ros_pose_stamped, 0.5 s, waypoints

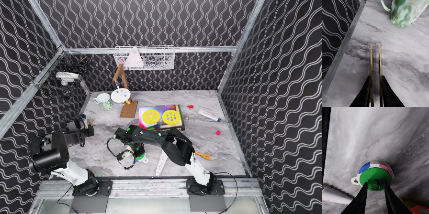R 181 72 40, 0 0 -100, 87 50 -1, 36. L 358 430 34, 69 15 -71, 19 -98 -2, 21. Camera -126 -70 867, 63 0 -78, -1 -100 -1
right_pose: {position: {x: 0.1814, y: 0.0716, z: 0.0403}, orientation: {x: -0.499, y: -0.867, z: 0.003, w: 0.001}}
right_gripper: {position: 0.0358}
left_pose: {position: {x: 0.3582, y: 0.4301, z: 0.0336}, orientation: {x: -0.921, y: -0.083, z: -0.378, w: 0.046}}
left_gripper: {position: 0.0205}

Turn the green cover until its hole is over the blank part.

right_pose: {position: {x: 0.1814, y: 0.0708, z: 0.0402}, orientation: {x: -0.500, y: -0.866, z: 0.002, w: 0.001}}
right_gripper: {position: 0.0229}
left_pose: {position: {x: 0.3634, y: 0.4279, z: 0.0168}, orientation: {x: -0.912, y: -0.083, z: -0.400, w: 0.037}}
left_gripper: {position: 0.0453}
